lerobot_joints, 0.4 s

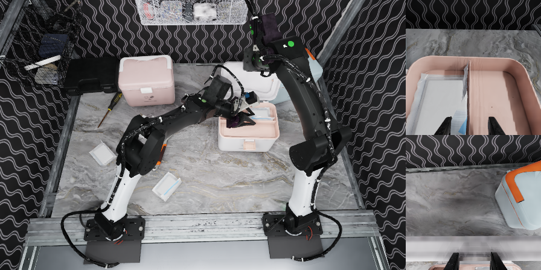R joints 20 115 131 -68 14 18, 482 -178 296, 64 -3 -77, -5 -100 0, 31. L joints -42 131 104 -13 46 28, 355 -180 140, -8 -89 -45, -100 7 5, 38. Camera -99 17 897, 46 -2 -89, -3 -100 1
{"right_j1.pos": 19.8, "right_j2.pos": 114.8, "right_j3.pos": 131.0, "right_j4.pos": -68.4, "right_j5.pos": 14.5, "right_j6.pos": 17.8, "right_grip.pos": 32, "left_j1.pos": -42.0, "left_j2.pos": 131.0, "left_j3.pos": 104.5, "left_j4.pos": -12.7, "left_j5.pos": 45.7, "left_j6.pos": 27.9, "left_grip.pos": 40}

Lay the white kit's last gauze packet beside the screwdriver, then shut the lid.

{"right_j1.pos": 19.8, "right_j2.pos": 114.8, "right_j3.pos": 131.0, "right_j4.pos": -68.4, "right_j5.pos": 14.5, "right_j6.pos": 17.8, "right_grip.pos": 28, "left_j1.pos": -43.0, "left_j2.pos": 133.3, "left_j3.pos": 108.5, "left_j4.pos": -12.3, "left_j5.pos": 43.6, "left_j6.pos": 27.2, "left_grip.pos": 40}
